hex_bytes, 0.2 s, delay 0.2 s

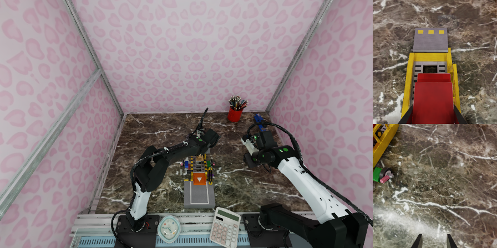R 296 713 374, -14 91 40, 94 -1 35, 28. L 64 781 492, 1 83 56, 100 -1 0, 40. Camera 876, -1 76 65, 100 2 0

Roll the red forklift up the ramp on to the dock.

800800800800800800B278068038047F77FE802B50
